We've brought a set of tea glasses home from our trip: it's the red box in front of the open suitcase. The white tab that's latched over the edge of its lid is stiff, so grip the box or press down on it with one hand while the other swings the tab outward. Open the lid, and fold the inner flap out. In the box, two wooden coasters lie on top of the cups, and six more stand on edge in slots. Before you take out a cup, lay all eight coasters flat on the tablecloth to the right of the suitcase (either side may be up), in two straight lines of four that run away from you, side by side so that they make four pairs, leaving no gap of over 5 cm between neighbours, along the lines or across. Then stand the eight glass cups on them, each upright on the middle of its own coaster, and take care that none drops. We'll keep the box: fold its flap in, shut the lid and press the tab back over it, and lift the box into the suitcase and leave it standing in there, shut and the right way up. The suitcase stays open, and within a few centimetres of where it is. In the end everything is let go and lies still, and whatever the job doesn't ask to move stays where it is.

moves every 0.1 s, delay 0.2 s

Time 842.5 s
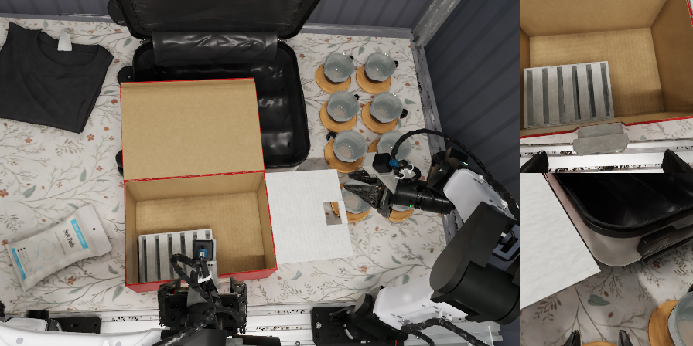C568 R568698322418547533538500593027 L498676267502581559600496501082

hold
hold
R500504500500500499473 L500506500504497501500
R499508500500500499473 L500513500509494503500
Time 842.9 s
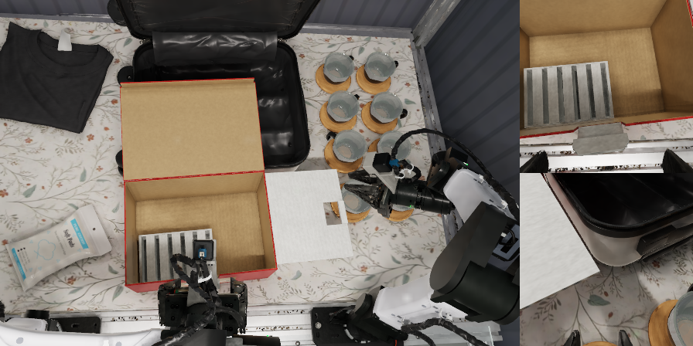C568 R568698322418547533538501592027 L498676267502581559600496501082

R499507499499499499490 L500519501513491505500
R499507498 L497520505514491506500
R499506498 L494513507513492505500
R499506498 L493508508510494503500
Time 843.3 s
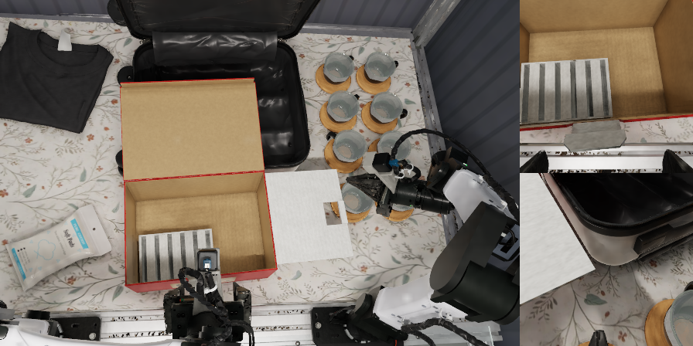C568 R569698323419547534539499592000 L500681265498578563600498505082

R499506497 L492507508507496503500
R499506497 L491509507506498504500
R499506498 L491511506505499505500
R499505498 L492512506504500504500
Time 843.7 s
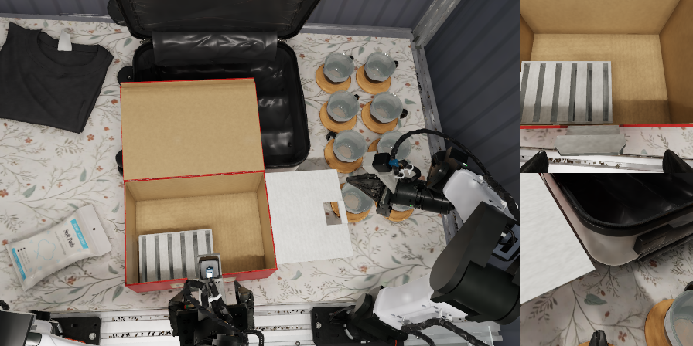C568 R569698323419547534539499592000 L500683265494574567599498511082

R499505498 L494512505504500504500
R499503498 L494509505504500504500
R499502498 L495506505504500504500
L494505505503501504500
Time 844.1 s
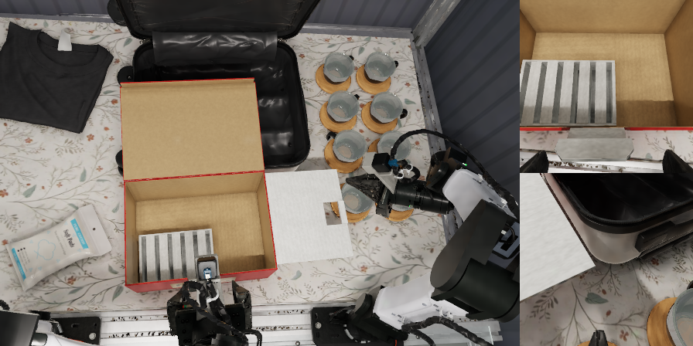C568 R569699322419548534538501592000 L499686266493573568599498512082

L494505505503501504500
L493504505503501504500
L493504505503500504500
L494502504503500504500
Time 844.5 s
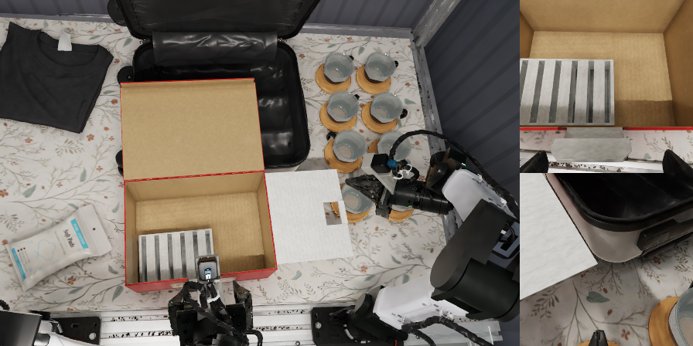C568 R569700322419548533538501592000 L500687266494573568599498512082

L496501503502500503500
L497501502502500503500
L496501502
L497501501
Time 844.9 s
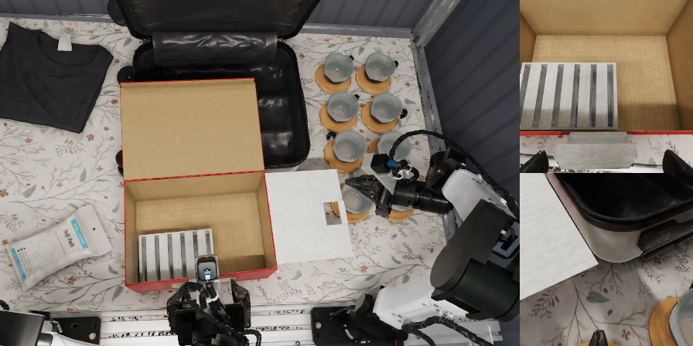C568 R569700322419548533538501593000 L499687266492571570599499512082

L498500500
hold
hold
hold
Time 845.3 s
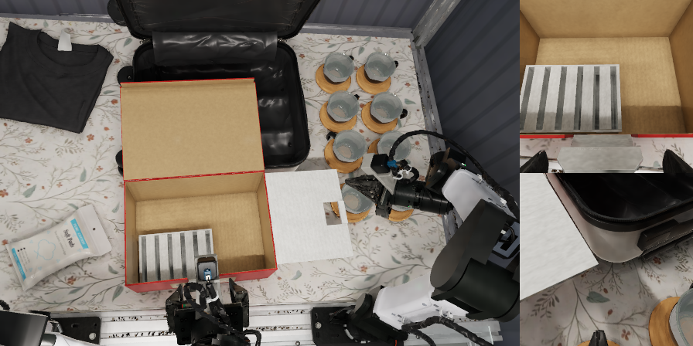C568 R569700322419548533538501593000 L498687267491571570599501512082

hold
hold
L501499500499500499460
L501499500499500499460
L501499500499500499460
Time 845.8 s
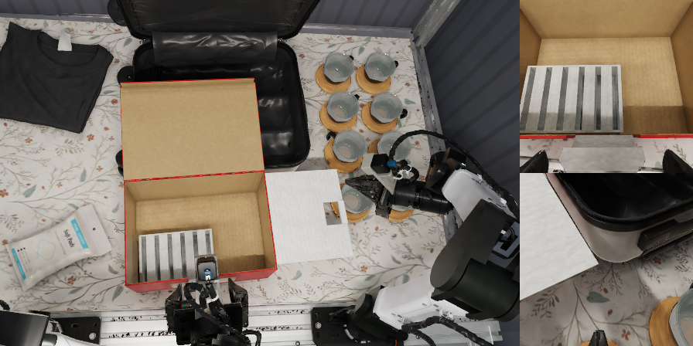C568 R569700322419548533538501593000 L498687267490570570599502512073

L502499499499500499460
L502499499499500499460
L502500499499500499460
R490502499501497504500 L501499499
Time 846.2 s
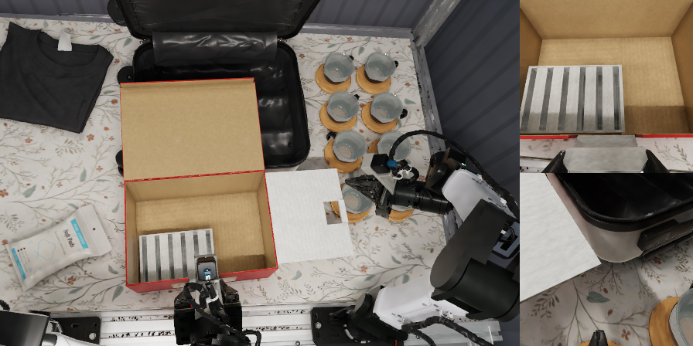C568 R569700322419548533538501593000 L498687267490570570599502512054

R480504498502493507500 L502500499
R474501497503490508500
R473494499505489509500
R484476502505493505500
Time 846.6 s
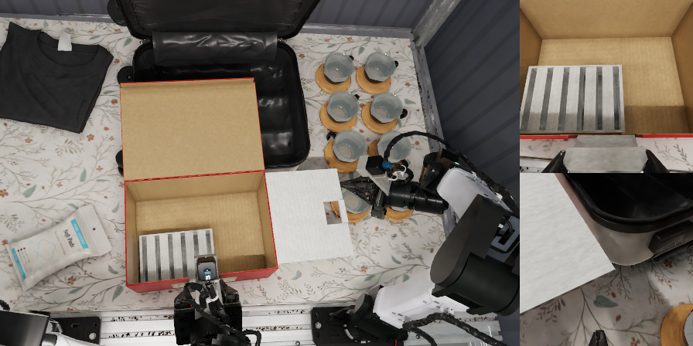C568 R565702321416547528533503594000 L498687267490570570599502512054

R493461504504497501500
R500448506503500497500
R501442504502501495500
R496445498498501493500
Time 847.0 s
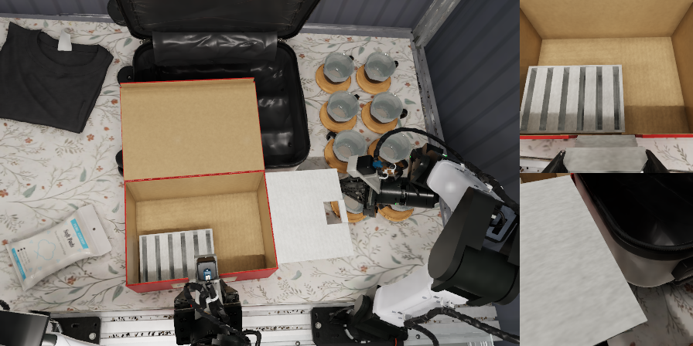C568 R560698320413544521525502597000 L498687267490570570599502512054

R492450493495501493500
R487454489494502492500
R485454488494502492500
R480457488495503493500
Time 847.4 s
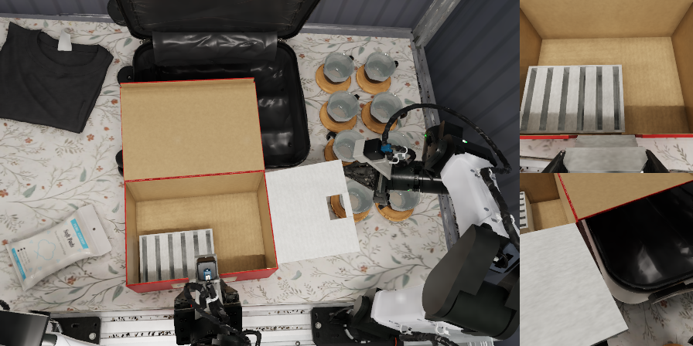C568 R558682321416549522524497597000 L498687267490570570599502512054

R477460490495503495500
R473465490496504497500
R472466492497504498500
R470467494499505499500
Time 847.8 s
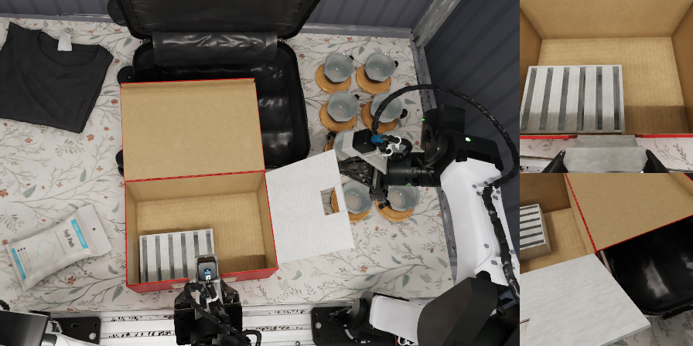C568 R550670317419555519522499598000 L498687267490571570599502512054

R469467498502505499500
R466472500504506500500
R464475501505506500500
R462480503505507501500
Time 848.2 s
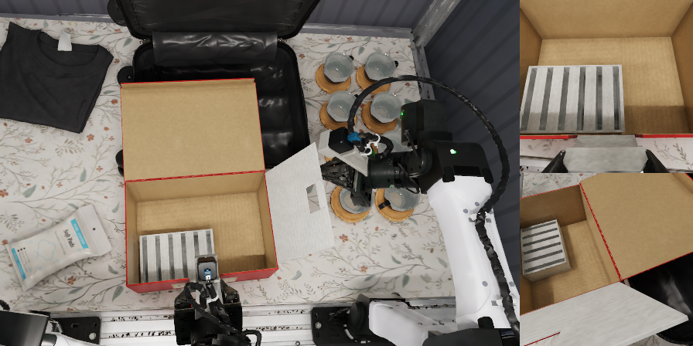C568 R539663311420558514521505598000 L498687267490571570599502512054

R462486504504507501500
R461493508504508502500
R461496511506508502500
R461500513507509503500
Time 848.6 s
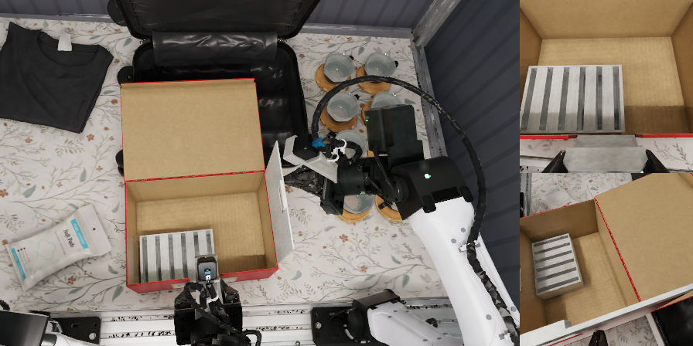C568 R526661306421560512519506598000 L498687267490571570599502512054

R461500515509509504500
R463503517510509505500
R464505519510508506500
R467510520510508506500
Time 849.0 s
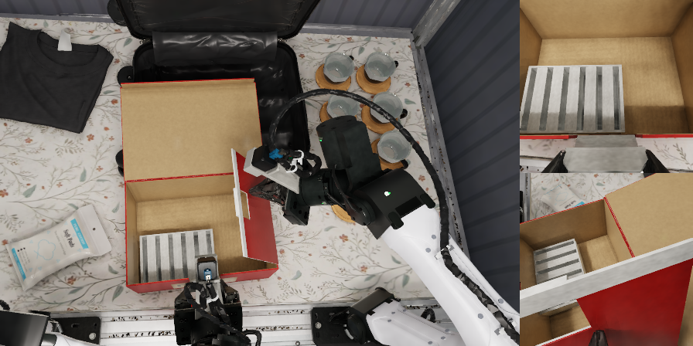C568 R513667302423563511520508598000 L498687267490571570599502512054

R468513520510507507500
R472514520511506508500
R475513521511506508500
R480511521511505509500
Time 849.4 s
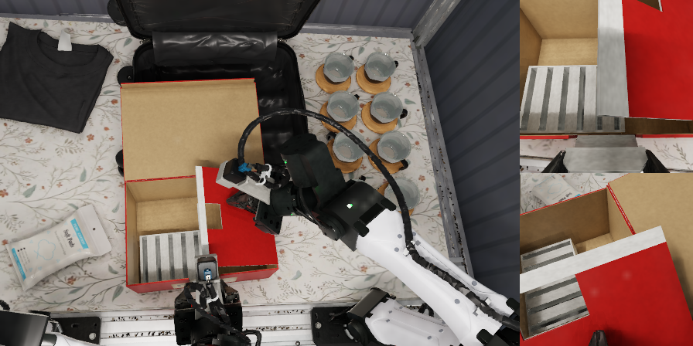C568 R505679301425565512522508597000 L498687267490571570599502512054

R482509521512505510500
R488485521511504509500
R495472519508504506500
R506469527506503504500
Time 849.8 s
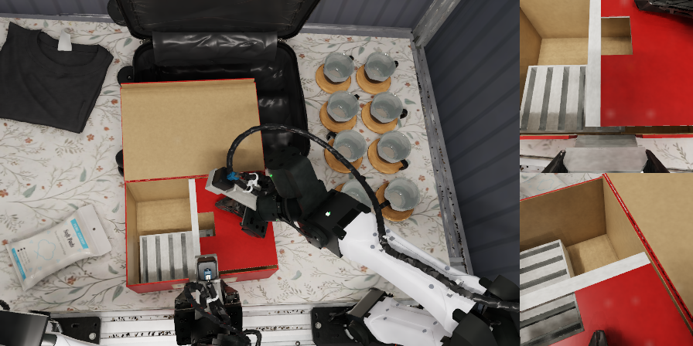C568 R500687303422561515523505597000 L498687267490571570599502512054

R513467537506501506500
R518469545507499508500
R518473543508495509500
R516474539508492509500
